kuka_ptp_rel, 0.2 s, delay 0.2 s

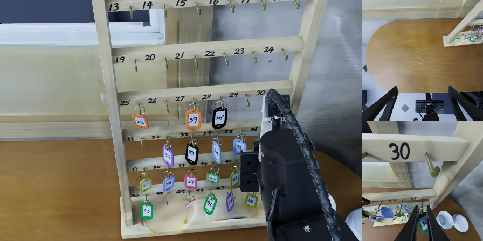R joints 16 91 75 -9 15 4, 482 -136 283, 91 -1 -41, 1 -100 5, 17. L joints 14 77 99 -84 6 12, 272 278 321, 48 1 -88, 1 -100 -1, 93. Camera -4 4 949, 62 -1 -78, 0 -100 1

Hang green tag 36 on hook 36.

R: GRIP(30.6)
